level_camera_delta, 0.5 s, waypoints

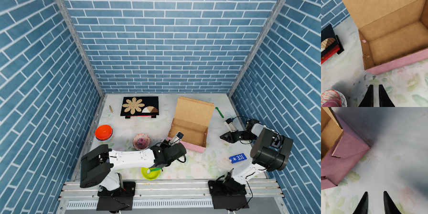R 424 817 427, -56 76 33, 79 38 48, 24. L 72 744 353, 23 60 77, 81 31 -49, 9. Camera 889, 1 77 64, 100 -1 0

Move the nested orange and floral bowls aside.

R508497472475530497510 L391510518480489527505
